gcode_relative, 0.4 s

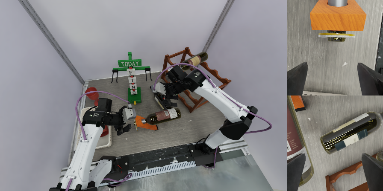R 293 -85 242, 18 44 -88, 98 -10 15, 87. L 195 169 194, 8 -71 -70, -99 -10 -2, 75. Camera -27 107 824, 53 -8 -84, -17 -99 -1

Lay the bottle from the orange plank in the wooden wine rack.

T1 G91 G1 X-39.7 Y20.7 Z8.1 A-0.3 B0.1 C5.5 S88.2
T2 G91 G1 X-0.4 Y0.0 Z0.1 A0.0 B0.1 C-0.1 S74.2
